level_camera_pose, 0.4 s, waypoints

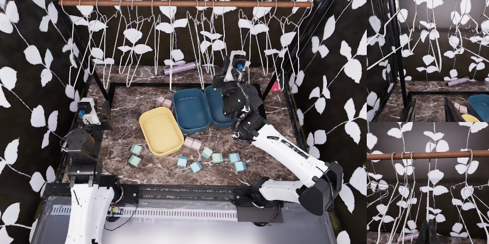R 141 501 517, -6 -20 98, 100 5 7, 3. L -288 618 423, 2 -4 100, 100 -1 -2, 36. Camera 961, 0 87 49, 100 0 0
R535625379494480598600505507003 L428655356502496600600499498036

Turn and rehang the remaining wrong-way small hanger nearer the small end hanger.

R536627382499494600599513502000 L428655356501496600600499499036
